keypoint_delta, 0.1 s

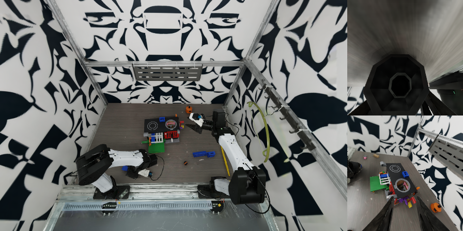R 96 614 457, -86 29 42, 33 -32 89, 43. L -262 869 249, -52 85 8, -20 -3 -98, 57. Camera 891, 1 77 63, 100 -1 0

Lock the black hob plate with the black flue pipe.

R500500500501499504499502496 L502502505504504498506502507
